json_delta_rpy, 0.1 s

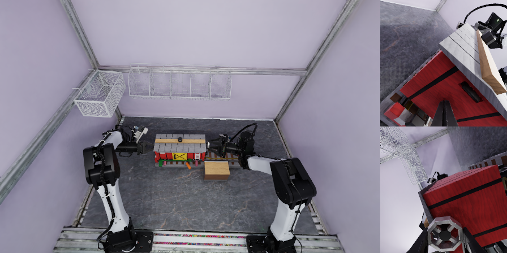R 413 -45 165, 23 97 -10, -39 0 -92, 39. L 408 247 131, 19 -95 -26, -67 -32 67, 0. Camera -51 50 859, 64 1 -77, 3 -100 1

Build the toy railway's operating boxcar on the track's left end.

{"right": {"position": {"x": 0.7, "y": 0.2, "z": 0.1}, "grip": 0.00}}
